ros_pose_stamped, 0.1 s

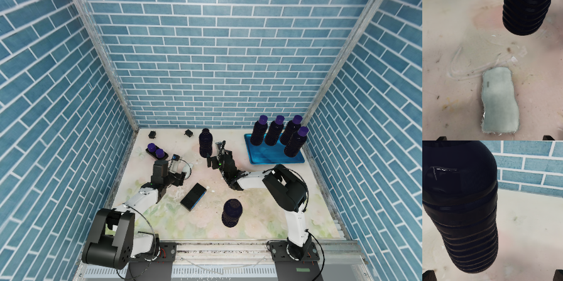R 451 24 106, 92 28 -28, 30 -96 -1, 93. L 344 222 90, 72 -30 -63, -38 -92 0, 72. Camera -115 70 882, 65 -2 -76, -1 -100 2
right_pose: {position: {x: 0.4515, y: 0.0239, z: 0.1059}, orientation: {x: -0.793, y: -0.118, z: -0.591, w: 0.092}}
right_gripper: {position: 0.0934}
left_pose: {position: {x: 0.3438, y: 0.2219, z: 0.0899}, orientation: {x: 0.885, y: -0.176, z: 0.423, w: 0.086}}
left_gripper: {position: 0.0722}

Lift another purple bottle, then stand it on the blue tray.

right_pose: {position: {x: 0.4449, y: 0.0395, z: 0.1024}, orientation: {x: -0.787, y: -0.148, z: -0.590, w: 0.103}}
right_gripper: {position: 0.0939}
left_pose: {position: {x: 0.3438, y: 0.2218, z: 0.0899}, orientation: {x: 0.885, y: -0.176, z: 0.423, w: 0.086}}
left_gripper: {position: 0.0724}
